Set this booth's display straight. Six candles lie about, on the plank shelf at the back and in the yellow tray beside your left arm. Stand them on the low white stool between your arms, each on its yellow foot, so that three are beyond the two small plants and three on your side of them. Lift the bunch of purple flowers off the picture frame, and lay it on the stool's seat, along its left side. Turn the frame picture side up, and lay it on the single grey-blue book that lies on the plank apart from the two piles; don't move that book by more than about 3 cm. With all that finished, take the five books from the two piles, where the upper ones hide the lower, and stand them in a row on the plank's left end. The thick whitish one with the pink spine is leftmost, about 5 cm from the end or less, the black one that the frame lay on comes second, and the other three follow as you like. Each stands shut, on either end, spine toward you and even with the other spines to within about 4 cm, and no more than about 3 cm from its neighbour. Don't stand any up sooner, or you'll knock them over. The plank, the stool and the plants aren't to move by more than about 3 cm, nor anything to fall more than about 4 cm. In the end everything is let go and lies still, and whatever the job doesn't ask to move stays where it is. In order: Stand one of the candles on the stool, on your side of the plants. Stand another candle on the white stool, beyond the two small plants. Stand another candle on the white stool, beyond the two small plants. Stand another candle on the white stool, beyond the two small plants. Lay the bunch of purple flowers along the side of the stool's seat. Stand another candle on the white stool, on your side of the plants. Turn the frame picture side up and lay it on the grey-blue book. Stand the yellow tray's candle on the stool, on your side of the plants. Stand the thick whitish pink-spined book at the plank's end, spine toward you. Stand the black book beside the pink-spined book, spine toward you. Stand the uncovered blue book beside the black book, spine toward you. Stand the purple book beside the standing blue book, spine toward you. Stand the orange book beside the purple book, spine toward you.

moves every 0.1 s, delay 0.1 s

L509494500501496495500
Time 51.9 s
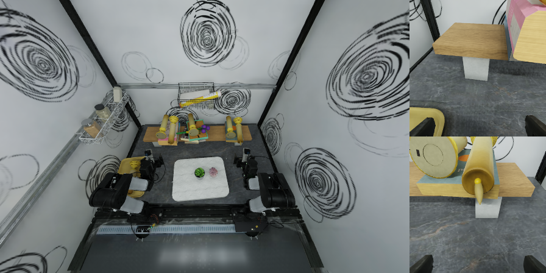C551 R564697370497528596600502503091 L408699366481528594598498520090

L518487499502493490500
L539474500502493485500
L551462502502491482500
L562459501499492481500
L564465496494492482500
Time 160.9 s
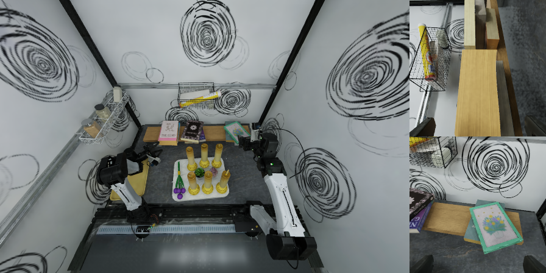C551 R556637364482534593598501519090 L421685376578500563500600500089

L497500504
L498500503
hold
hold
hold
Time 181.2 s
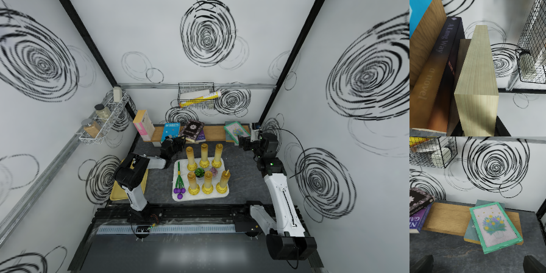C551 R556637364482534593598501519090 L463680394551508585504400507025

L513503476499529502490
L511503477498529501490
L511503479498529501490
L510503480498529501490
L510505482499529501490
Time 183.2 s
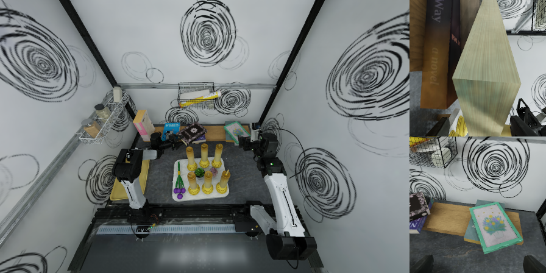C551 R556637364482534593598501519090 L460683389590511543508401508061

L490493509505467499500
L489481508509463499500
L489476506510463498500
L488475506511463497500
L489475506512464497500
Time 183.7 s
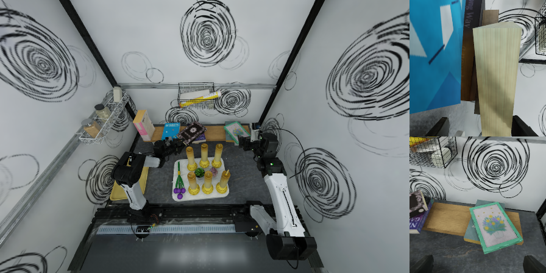C551 R556637364482534593598501519090 L461688387571514569507401512061

L490474504512465496500
L491473503512467496500
L492473503511468496500
L494473503511470495500
L496474503511471495500
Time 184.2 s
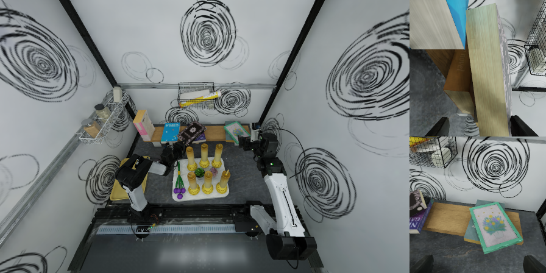C551 R556637364482534593598501519090 L465688385546510588505401509061

L497476503510477495500
L499480504508483495500
L495482506507488496500
L494482507506491496500
L492482507506493496500
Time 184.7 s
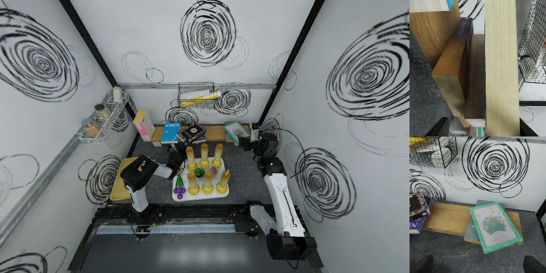C551 R556637364482534593598501519090 L468686384531506595503400505061

L492482507506494497500
L493482507506495497500
L494482506506495497500
L495484505506496497500
L496488503504497498500
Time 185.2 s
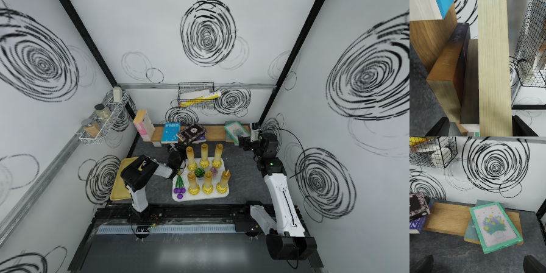C551 R556637364482534593598501519090 L467684385527503596502400503061

L497493502502499499500
L499497501
L500498500
L501498500
L501498500
L501498500
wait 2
L499499503500496500500
L497498506500492499500
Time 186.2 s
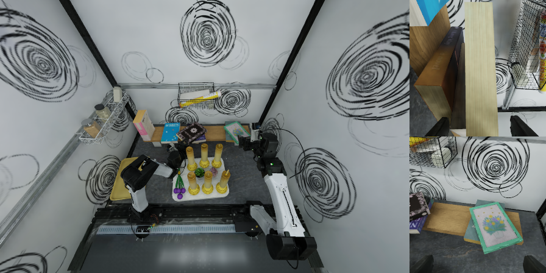C551 R556637364482534593598501519090 L467682385526500597500400500061

L497499506500492500500
L497505503499494501500
L498511500497497502460
L499513500497498502460
L500512499497499501468
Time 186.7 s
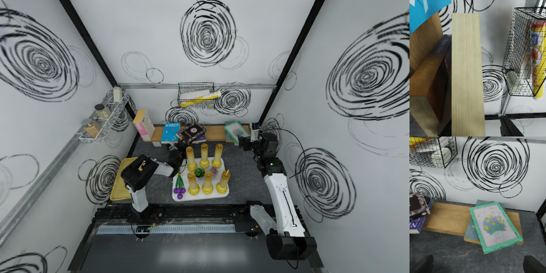C551 R556637364482534593598501519090 L466679387520498598499400498033

L500506499499499500485
L499504499499499500486
L499504499499499500486
L499504499
L497497499
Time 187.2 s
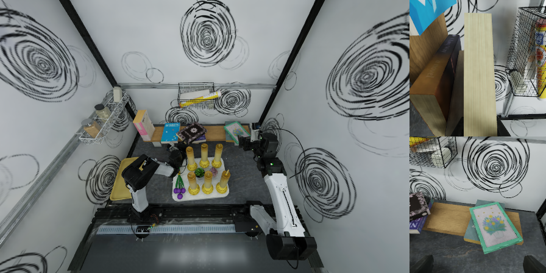C551 R556637364482534593598501519090 L466680387519499598500400499024

L495491498
L492481496
L490471495
L489467494
L489464495
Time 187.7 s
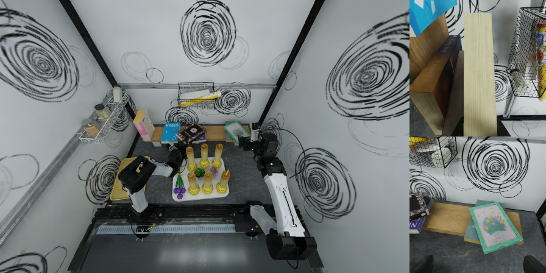C551 R556637364482534593598501519090 L465679386519503598502400503024

L491467497504500498490
L493470498506500497490
L495472499507501496490
L495473499507501496490
L495472499507501496490
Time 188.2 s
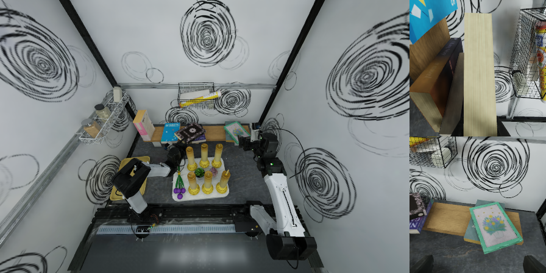C551 R556637364482534593598501519090 L464677385519507598504400506024

L496472499507501496490
L497473499507500496490
L499475499507501495490
L501480499506501496490
L501486500505501496490
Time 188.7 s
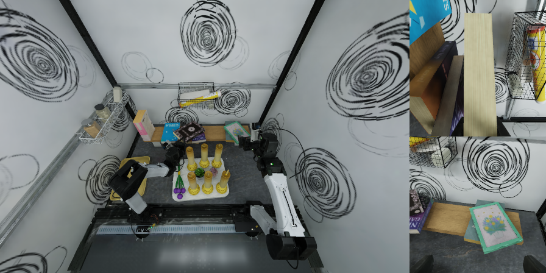C551 R556637364482534593598501519090 L462673385518505598503400504024

L501490501504500497490
L501493501503500498490
L501496501
L501498501
hold
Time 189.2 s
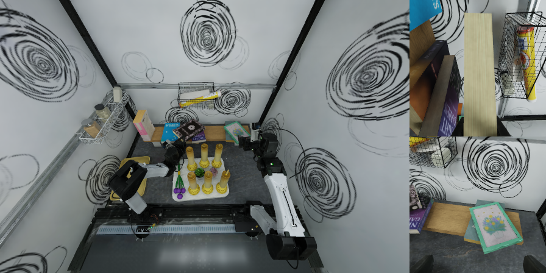C551 R556637364482534593598501519090 L462670385519500598501400500024

hold
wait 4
L493494504497498501490
L485488508495496502490
L471476513490494504490
L460465515487492505490
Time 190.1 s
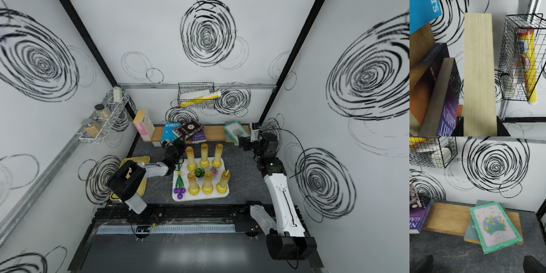C551 R556637364482534593598501519090 L460668387517503599502400502024

L455461514483493510490
L456468511479495515490
L460482505474500523490
L463495499469504529490
L467502493465509537490
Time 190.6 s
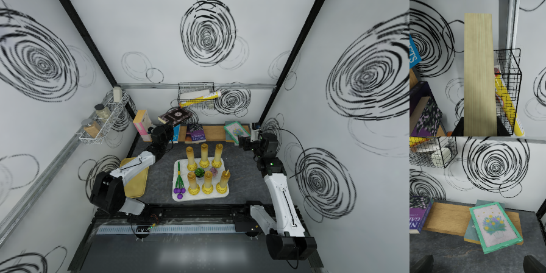C551 R556637364482534593598501519090 L442645395505514599511402513024

L468498487465513542490
L470497483466518546490
L472504482465522549490
L474518480463526551490
L475527477461529551490
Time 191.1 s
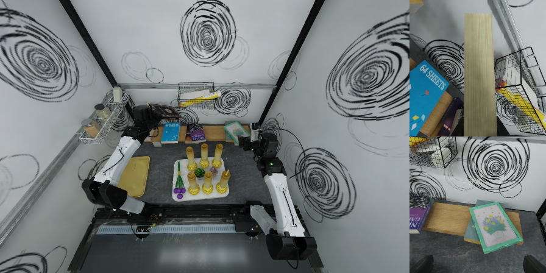C551 R556637364482534593598501519090 L428627395503540592557424531024

L476530474462532550490
L476528472464534548490
L477530471467535543490
L477533471469535539490
L478545478471528530490
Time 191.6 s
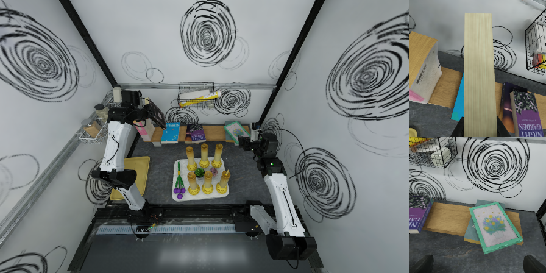C551 R556637364482534593598501519090 L417624393500563577595476520024

L479555487472522521490
L482561498476514512490
L484559508481509506490
L487553511486505503490
L489545516491504501490
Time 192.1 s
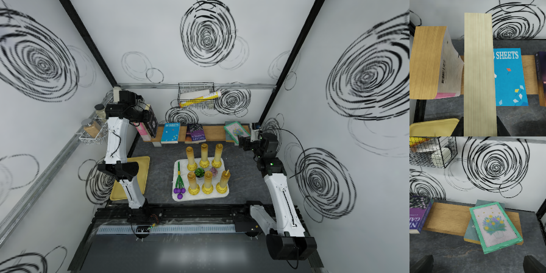C551 R556637364482534593598501519090 L408636393498577563600500504024

L491538517494502500490
L492534516495501500490
L495528510495501500490
L498524504494502500490
L500521499493502499490
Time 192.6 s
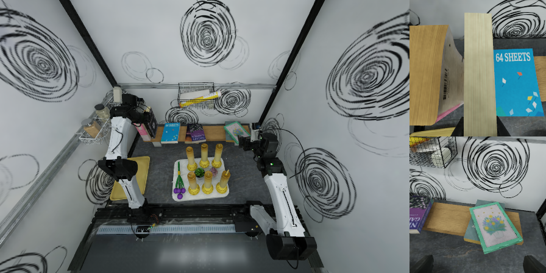C551 R556637364482534593598501519090 L404644400497577563600501504024

L501520496492501499490
L501521495491501499490
L501521494491501499490
L501519494492501499490
L501513492494501499490
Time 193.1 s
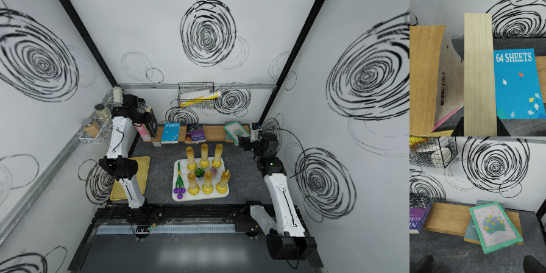C551 R556637364482534593598501519090 L404646401498578562600501503024

L500508493495500500490
L500505494497500500490
L500500496
hold
L500498499
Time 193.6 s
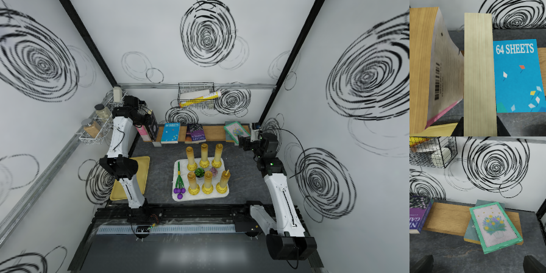C551 R556637364482534593598501519090 L404650399499582558600500502024

L500498499
hold
L500498500
L500497500
L500497500
L500497500
L500497500
R489507503496495510500 L498499506501500499490
R477514506493489521500 L496502512501501498490
R467526512487483533493 L493504517
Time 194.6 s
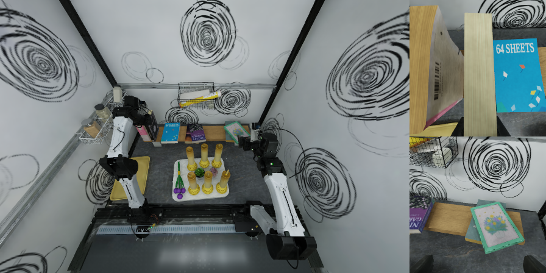C551 R555637365480534592598504520090 L404649399499582558600500502024

R462535515483480541493 L491510521500500498490
R459539517479479546493 L494516515
R457538516477478548500 L498519508497500498490
R457534516476479548494 L501516504
R458532515475480547500 L502513504
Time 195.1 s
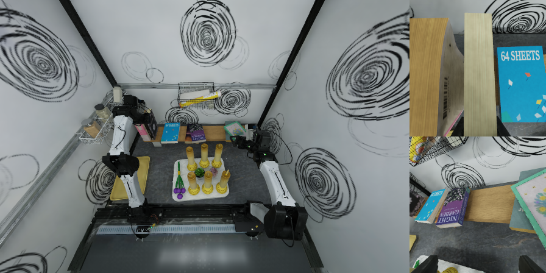C551 R544655373445539574578556529080 L401652404499582558600499503024

R457532513472481544494 L501505504
R456533512470481542500 L501500505504501499490
R450537511471482537500 L501501504503501499490
R442542509472483533500 L501503503
R438538502479485523500 L501502503
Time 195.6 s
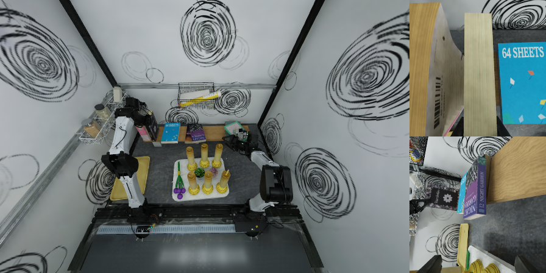C551 R529676381417528548535593506073 L401656404499582557600499503024

R439531497487487515500 L501502502
R448514504495491509500 L501502502501501499514
R457506513499495505500 L501502502501501499510
R469501520500498503500 L501502501500501499507
R476497523501499501500 L501507497497501499500
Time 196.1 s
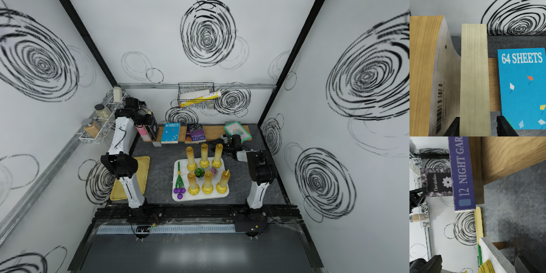C551 R507689382407522531520598492073 L401654406499579561600499503034

R486497516 L501506490495501499500
R492500509 L501502484495500499500
R496504503 L501495476495500499500
R497505501 L501489470496500499500
R497505501 L501483464496500499500
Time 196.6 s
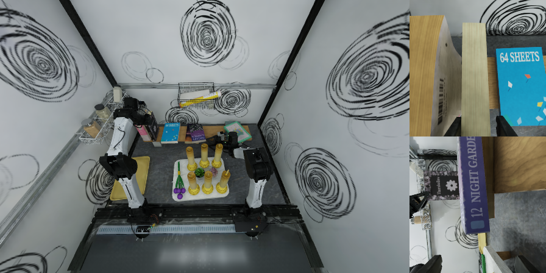C551 R503687387407520531519598494073 L401652403500579561600498502034

R497504501 L501481460496500499500
R498503501 L506490461498512503507
L510500462500523506507
L512516469505533510512
L512521480513539513509
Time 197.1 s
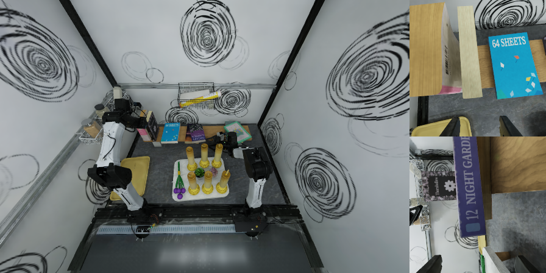C551 R502688387407521530520598493073 L403645388505578562600501491042

L512528489521542517512
L512528496528544519508
L511527501534543521512
L511525503538542523508
L511524503541539525512
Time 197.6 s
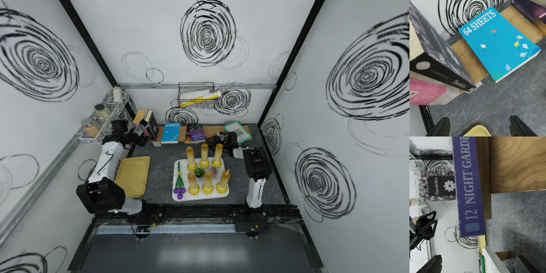C551 R502688387407521530520598493073 L405662378523567570583524449062

L512523502543537526508
L511521500544534527500
L511520499544532527500
L510518497544529528500
L511517496543527528500
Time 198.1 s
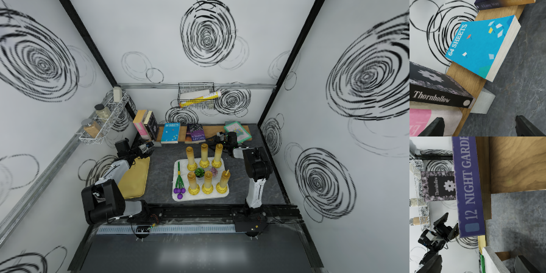C551 R502688387407521530520598493073 L407680374539543582546568443071

L510521496540524527500
L511523495538522527500
L510520498535518525500
L509518500533514524500
L510511512527510519500
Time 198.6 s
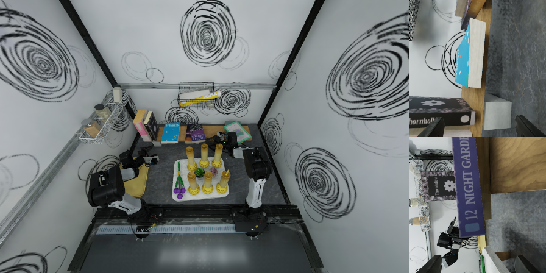C551 R502688387407521530520598493073 L410692372551521583509595471071

L512508521521507514500
L515501530514504508500
L516498537508503504500
L514499534503501501500
L511506529499500499500
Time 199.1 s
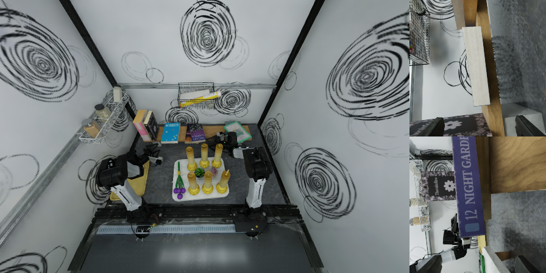C551 R502688387407521530520598493073 L415692381557509582492600495071

L507513517495499498500
L503517509493499497500
L501516505493498497500
L501516504493499497500
L501516504493499497500
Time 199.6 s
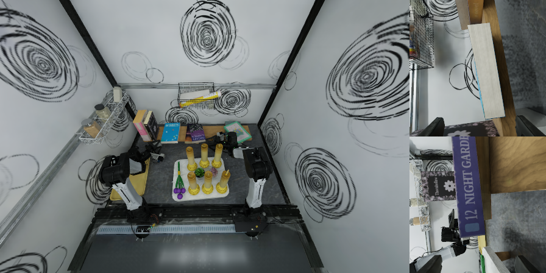C551 R502688387407521530520598493073 L417690385557507582490600499071

L501516504493499497500
L501515503493499497500
L501511502495499497500
L501506501497500498500
L500502501
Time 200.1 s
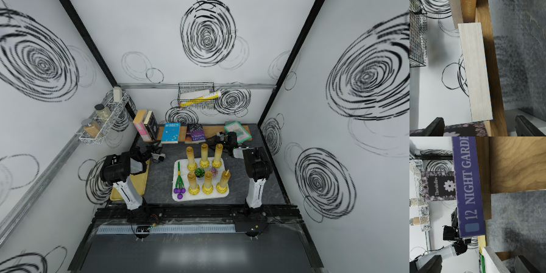C551 R502688387407521530520598493073 L417694386556510582493599493071

hold
hold
hold
hold
L500501507500501498500
L500502516500503496500
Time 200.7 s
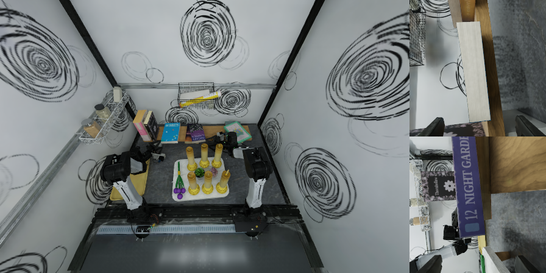C551 R502688387407521530520598493073 L417695387556510582494599492071

L502502521500502496500
L506499520501502498500
L510496515
L509497514
L504500508
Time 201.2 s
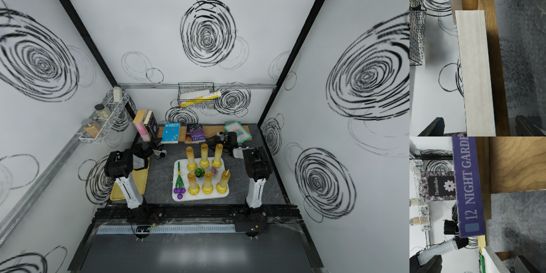C551 R502688387407521530520598493073 L418695394559508580496600493071

L501503504
L499503501
L499502501
L500502501499500499460
L500502501499500500460
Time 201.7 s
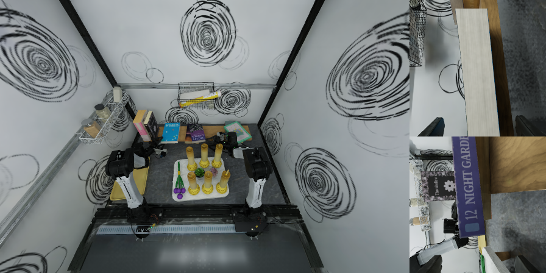C551 R502688387407521530520598493073 L419695396559508580496600493062

L500501500500500500460
L500501500500500500480
L500502499500500500484
L500502499499500500484
L500502499499500500484
L500494498
L500486496
L500474493
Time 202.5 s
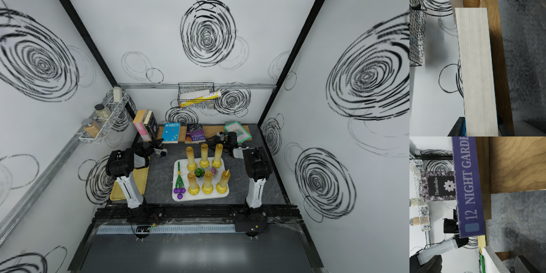C551 R502688387407521530520598493073 L419694396559508580497600493029

L500463491
L500458489
L500455490504500501490
L500462493506501501490
L500468495508501502490
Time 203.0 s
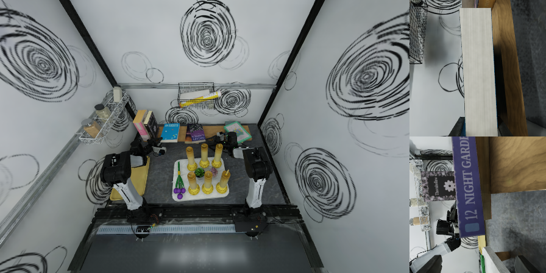C551 R502688387407521530520598493073 L419688394558513580499599485028

L499472497509501502490
L500471498510501502490
L500471498510501502490
L500471497510501502490
L500472498510501502490
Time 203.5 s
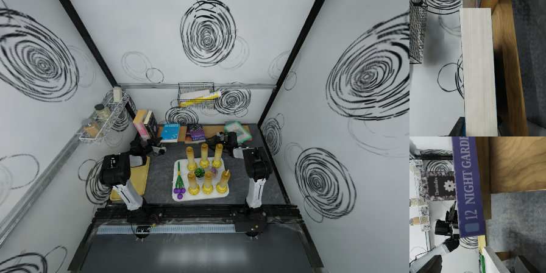C551 R502688387407521530520598493073 L419687393558514580499599484028

L501477498509501502490
L501486499507501502490
L501493500504501501490
L501497500
hold
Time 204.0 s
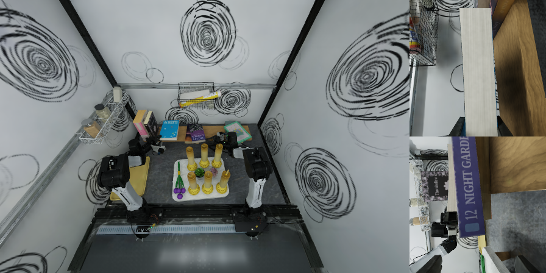C551 R502688387407521530520598493073 L420681393559509581497600491028

hold
hold
hold
hold
L500488500492495492490
L500475500485489484490
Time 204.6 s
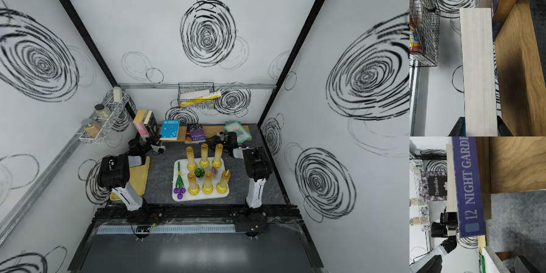C551 R502688387407521530520598493073 L420680393559508580498600491028

L502454500475484474490
L505442500469481467490
L504444503462479463490
L499451506458477461490
L494467505453475461490
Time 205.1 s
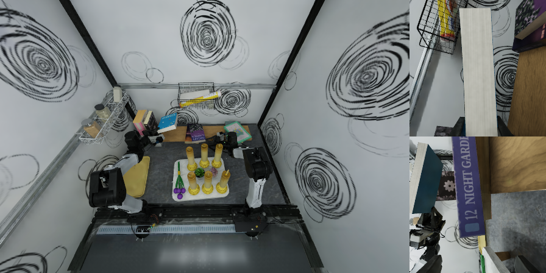C551 R502688387407521530520598493073 L423656392550511586530591472028

L492480502450473462490
L492488497449470464490
L493489491450468467490
L493491487452465470490
L492497486452463472490
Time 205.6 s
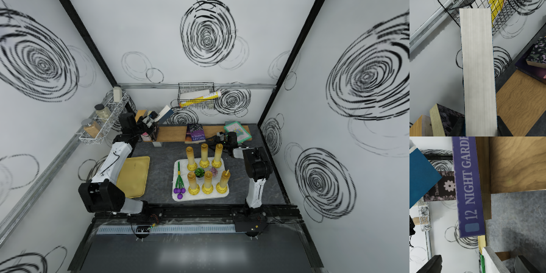C551 R502688387407521530520598493073 L424635392533534588573549453028

L490508485453461475490
L489516482454460478490
L489522480458461482490
L489524478463464486490
L488533483469471491490
